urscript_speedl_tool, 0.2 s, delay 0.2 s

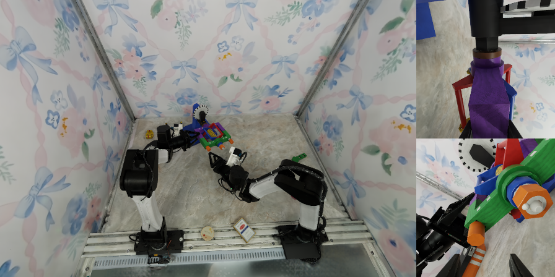R 30 709 454, -53 4 84, 47 85 26, 47. L -52 697 569, 84 17 51, 15 -99 8, 28. Camera 859, 1 78 62, 100 -1 0

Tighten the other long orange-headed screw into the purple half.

speedl(in_tool([0.038, 0.018, -0.049, 0.02, -0.02, -0.70]), a=5) # right
rq_move(112) # right
speedl(in_tool([0.000, 0.000, 0.000, 0.00, 0.00, 0.00]), a=5) # left
rq_move(194) # left
